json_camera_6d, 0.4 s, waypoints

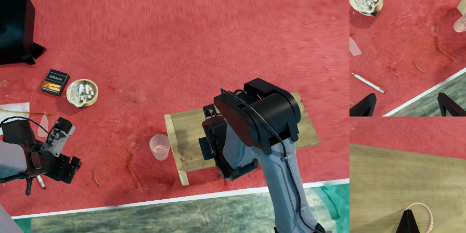R 119 56 1024, -4 -25 97, 96 -29 -3, 0. L -301 115 936, 18 4 98, 91 37 -18, 88. Camera 1099, 0 -40 -91
{"right": {"position": [0.119, 0.056, 1.024], "rotation": [-0.286, -0.925, -0.250, 0.957, -0.287, -0.033], "gripper": 0.000}, "left": {"position": [-0.301, 0.115, 0.936], "rotation": [0.370, -0.928, -0.035, 0.911, 0.370, -0.181], "gripper": 0.088}}

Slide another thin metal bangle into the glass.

{"right": {"position": [0.047, 0.063, 1.023], "rotation": [-0.390, -0.863, -0.321, 0.903, -0.426, 0.049], "gripper": 0.000}, "left": {"position": [-0.301, 0.115, 0.936], "rotation": [0.371, -0.928, -0.035, 0.911, 0.371, -0.181], "gripper": 0.088}}
